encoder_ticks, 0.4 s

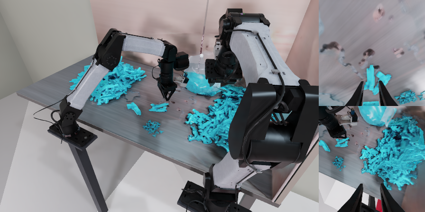R joints 25 71 82 -72 0 0, 257 -190 269, 44 21 -87, 42 -91 0, 34. L joints -33 135 116 -72 0 4, 381 61 49, -1 0 -100, -60 -80 1, 28. Camera -314 -297 602, 68 39 -62, 50 -87 0
2332,2857,2981,1234,2051,2047,34,1674,3582,3369,1229,2054,2089,28

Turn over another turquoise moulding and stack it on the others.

2332,2857,2981,1234,2051,2047,34,1674,3590,3341,1266,2050,2091,28
